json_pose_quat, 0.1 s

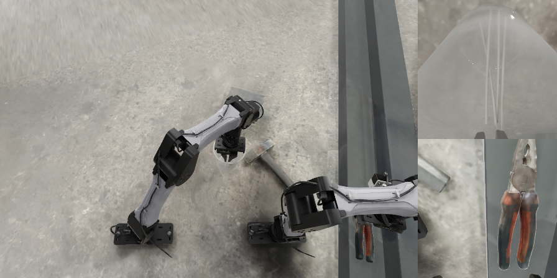R 10 -456 193, -2 -5 -100, -26 -96 5, 64. L 247 -65 105, -25 5 -97, -13 -99 -2, 10. Camera -123 17 952, 47 -1 -88, -1 -100 1
{"right": {"position": [0.010, -0.456, 0.193], "rotation": [0.026, 0.991, -0.131, -0.005], "gripper": 0.064}, "left": {"position": [0.247, -0.065, 0.105], "rotation": [0.016, -0.990, 0.063, 0.128], "gripper": 0.010}}

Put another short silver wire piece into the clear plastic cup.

{"right": {"rotation": [0.026, 0.991, -0.131, -0.004]}, "left": {"position": [0.253, -0.051, 0.154], "rotation": [0.004, -0.998, 0.063, 0.024], "gripper": 0.009}}
